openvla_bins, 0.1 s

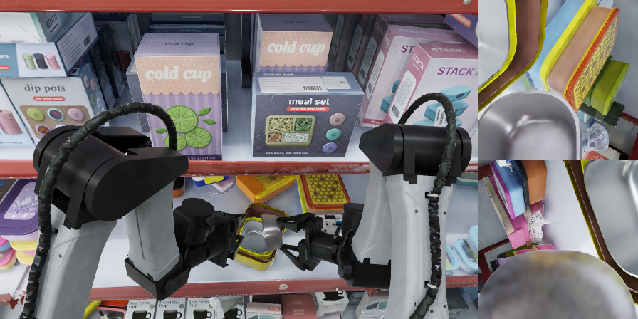R 101 174 731, -76 -9 65, 12 95 28, 67. L 1 151 698, 58 -10 81, 10 -98 -20, 47. Camera 757, 1 -73 -68

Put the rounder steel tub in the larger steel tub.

129 127 128 128 129 128 151 128 128 128 128 128 128 125
